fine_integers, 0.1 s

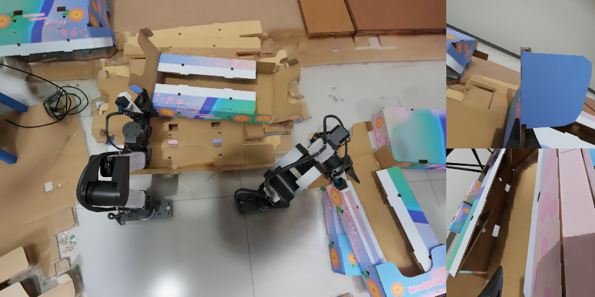R 18 -532 146, -68 -64 -36, -26 66 -71, 34. L 388 192 232, 98 -7 16, -13 -90 41, 3. Camera -151 -29 1017, 36 -6 -93, -8 -100 3
1771,-53195,14553,-1020,-20870,10415,3368,38847,19208,23198,17921,3231,20725,311

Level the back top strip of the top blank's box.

1485,-53138,15070,-1660,-20614,11490,2828,38849,19203,23187,17931,3216,20725,0
